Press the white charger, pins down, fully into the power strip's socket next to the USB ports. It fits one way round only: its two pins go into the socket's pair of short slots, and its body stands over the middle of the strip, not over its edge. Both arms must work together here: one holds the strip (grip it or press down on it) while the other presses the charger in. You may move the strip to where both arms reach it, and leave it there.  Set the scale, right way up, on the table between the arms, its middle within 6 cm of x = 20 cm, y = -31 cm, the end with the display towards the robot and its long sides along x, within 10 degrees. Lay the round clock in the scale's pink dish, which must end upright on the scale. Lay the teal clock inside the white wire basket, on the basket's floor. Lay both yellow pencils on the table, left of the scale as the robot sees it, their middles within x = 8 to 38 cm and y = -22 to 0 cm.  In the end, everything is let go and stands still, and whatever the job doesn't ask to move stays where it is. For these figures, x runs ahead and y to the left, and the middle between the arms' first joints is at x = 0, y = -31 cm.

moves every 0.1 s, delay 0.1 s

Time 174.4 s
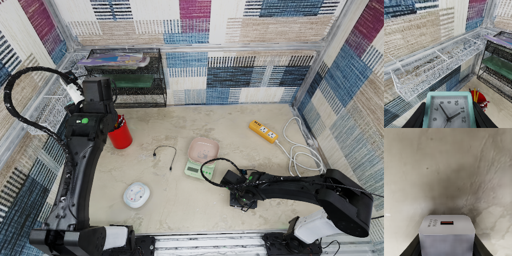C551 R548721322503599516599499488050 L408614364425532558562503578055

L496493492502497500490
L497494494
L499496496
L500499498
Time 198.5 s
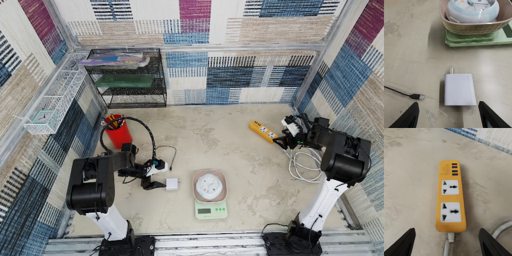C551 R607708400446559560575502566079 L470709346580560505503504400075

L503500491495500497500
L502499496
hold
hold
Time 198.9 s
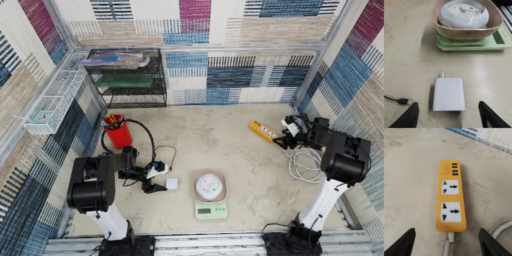C551 R607708400446559560575502566079 L471709344582558502503500400075

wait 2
R498510507 L506510501
R495520514 L514519501
R494528516 L517525502
R492537517 L516525507
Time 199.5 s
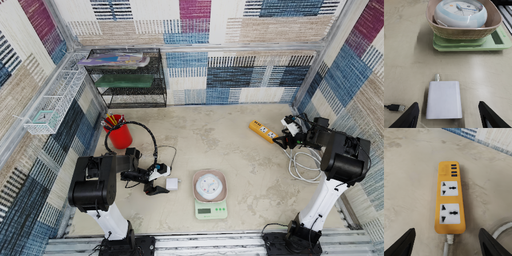C551 R606710401446559560575502566079 L475713341582558499501497400075

R495534515 L511520513503497501500
R498527513 L509516514504497501500
R500518511502501498496 L505509513504497501500
R501513509 L502505511504497501500
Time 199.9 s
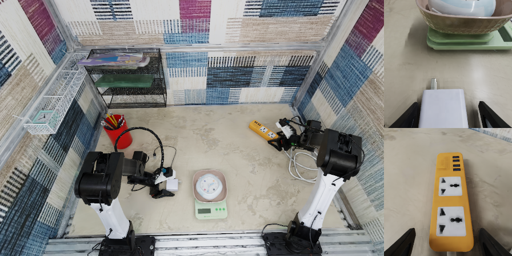C551 R604716404446559560575503566079 L479718341582558499501497400075

R500512506500501499493 L499502510503498501494
R500513504499501499495 L499502508503498501494
R499514503499501499492 L499502507502499501492
R499514503499500499495 L499502506502499501495
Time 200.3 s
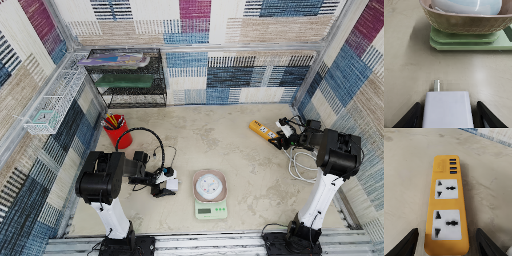C551 R605716405447558561576501566071 L479719343582557501503498400069

R499513502498500499493 L499502504501499501494
R500509501499500500495 L499502504
R501502501500500500493 L499501503501499501494
R501497502501500500495 L499502501
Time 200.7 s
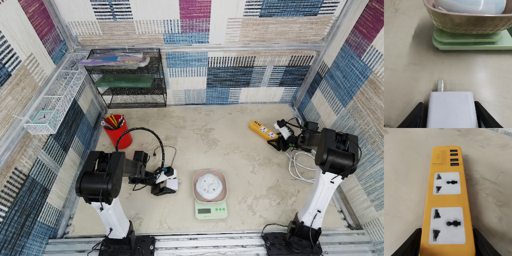C551 R604720405447560560576502565062 L479719344582557502503499400062

R501497502501500500479 L499501501500500501480
R501497502501500500481 L499501500500500501481
R501497502501500500484 L499501499500500501484
R500498502501500500484 L499501499500500501485
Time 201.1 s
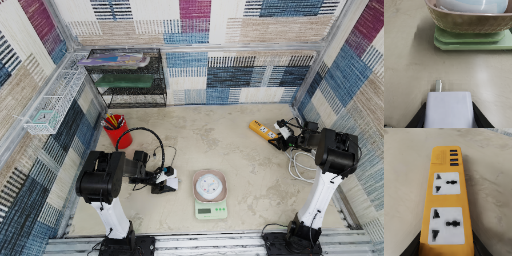C551 R604720405447560560576502565050 L479719344582557503504500400050

R500498502501500500484 L499501500500500501485
R500498502
R500498502
R500498502
R500498501
R500498501
R500498501
R500498501
R500498501
R500498501
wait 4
R499481499 L499485500498499501490
R498463499 L499470501497497501490
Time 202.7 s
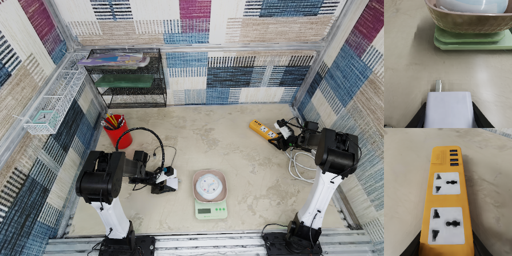C551 R604720406447560561576501565050 L479719344582558503504500400050

R484459490500496500490 L500461507488488502490
R470456482500493500490 L503456514482479500490
R448470470500488500490 L504458521472469499490
R431490457498485500490 L505462522464462499490
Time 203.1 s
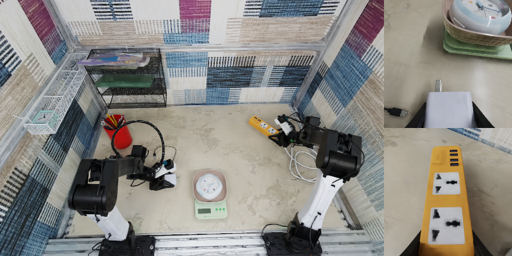C551 R600710405446559560574500567050 L477711346577564506517490402050

R423505449496483501490 L506463525460457499490
R424506451497483500490 L506462526458455500490
R429500457501483499490 L509462526458453500490
R432496460503484499490 L512464525458452501490
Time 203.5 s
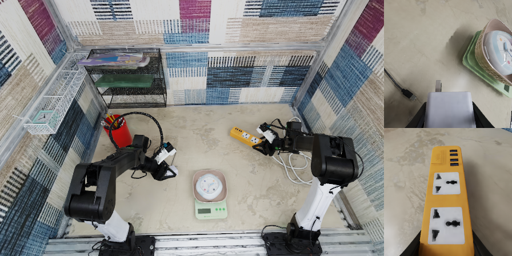C551 R575713390435561544560506580050 L477703354569572510554458427050

R433496461503485499490 L518468521457451501490
R433499460502486499490 L521472520456451501490
R437501462501487500490 L527479518454450501490
R440503464501488500490 L530483517454449502490
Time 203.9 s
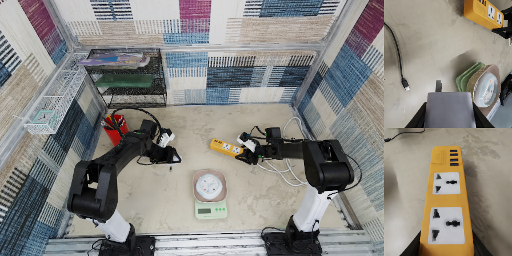C551 R551714376427561530542505591050 L482694361559580510580444479050

R459508476502493500490 L536485514454449502490
R476514485502497500490 L541486512455449502490
R493517495 L545487511455449503490
R501520500 L548489509454449503490
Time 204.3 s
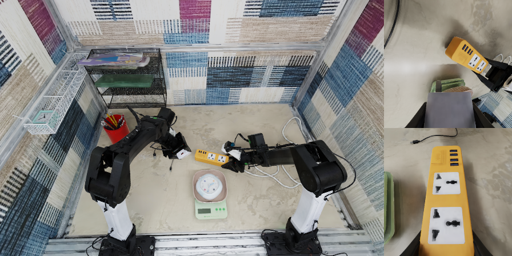C551 R535716368423560522530504595050 L493691366551586500579453540050

R503515499 L548491509456451503490
R504509499 L547494507457453503490
R504505498 L544504507463461502490
R504505497 L543512507469468501490
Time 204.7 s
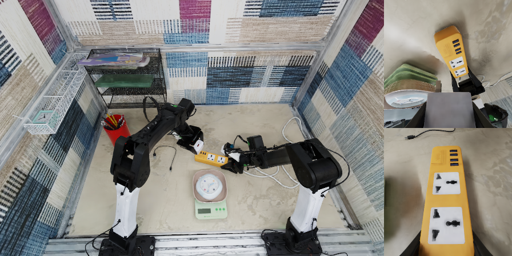C551 R535719369424560523531503595050 L508690371548587490553481583050

R504506496 L539523506478479499490
R504506496 L536528508486487497490
R504505496 L527526505492493495490
R503504497 L521520505496496494490
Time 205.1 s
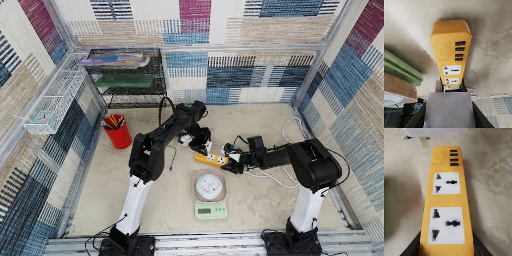C551 R536720369424560524532503595050 L517699373545588482535501594050

R502502498 L516508504498497493490
R501502498 L513502501498498493490
R501502498 L512501499498499493490
R501502499 L511500497497500494490
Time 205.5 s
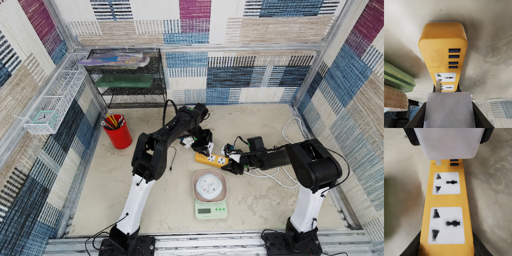C551 R536720368424560524532503595050 L519703375546587484532501595050

R501502499 L511499497497500494490
R501502499 L511497498498500493490
R501501499 L510498498498500494490
R501501499 L508499498498500496490
